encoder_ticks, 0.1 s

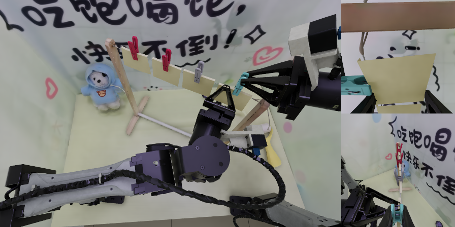R joints 16 79 115 -63 -51 -20, 246 -103 497, 32 90 -29, 94 -34 -3, 15. L joints -75 89 84 1 -55 85, 247 -73 418, 94 -34 -4, -5 -1 -100, 67. Camera 46 29 754, 41 4 -91, 9 -100 0
2230,2946,3353,1332,1466,1819,15,1198,3061,3002,2055,1428,3010,67

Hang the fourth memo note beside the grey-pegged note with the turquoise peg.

2239,2964,3377,1292,1487,1791,0,1198,3062,3003,2053,1428,3010,57
